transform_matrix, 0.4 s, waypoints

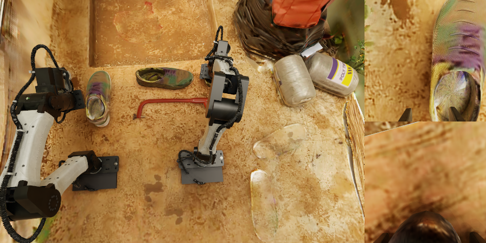R 406 -316 16, 31 -6 -95, -19 -98 0, 76. L 247 259 154, 39 14 -91, 17 -98 -7, 35. Camera -36 -118 853, 25 -4 -97, -6 -100 3
right matrix: 0.932 -0.191 0.307 0.406 -0.181 -0.982 -0.062 -0.316 0.313 0.002 -0.950 0.016; gripper: 0.076
left matrix: 0.906 0.170 0.388 0.247 0.126 -0.983 0.136 0.259 0.404 -0.074 -0.912 0.154; gripper: 0.035

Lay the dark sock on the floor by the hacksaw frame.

right matrix: 0.930 -0.188 0.317 0.398 -0.180 -0.982 -0.057 -0.317 0.322 -0.004 -0.947 0.095
left matrix: 0.907 0.169 0.387 0.247 0.129 -0.983 0.128 0.258 0.402 -0.067 -0.913 0.154; gripper: 0.036
